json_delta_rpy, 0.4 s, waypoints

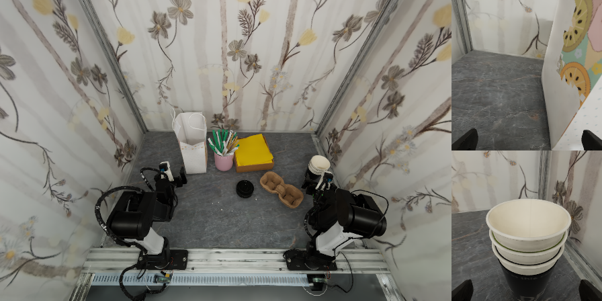R 337 -400 106, 95 -26 -14, -27 -96 0, 93. L 371 311 109, 98 7 -19, 10 -99 11, 93. Camera -128 56 883, 63 -1 -78, 0 -100 1

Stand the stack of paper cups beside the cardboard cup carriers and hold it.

{"right": {"position": {"x": 15.3, "y": -5.6, "z": -6.4}, "rotation": {"roll": 0.1, "pitch": 0.3, "yaw": -0.1}}}
